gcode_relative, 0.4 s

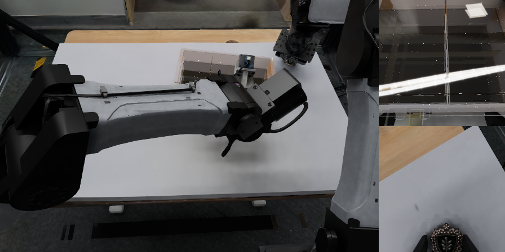R 547 -407 15, 39 -24 -89, -52 -85 0, 38. L 327 -197 60, 72 -12 -68, -18 -98 -2, 95. Camera -51 -58 534, 57 -5 -82, -6 -100 3

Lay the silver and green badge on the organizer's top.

T1 G91 G1 X0.0 Y0.0 Z0.0 A0.0 B0.0 C0.0 S27.0
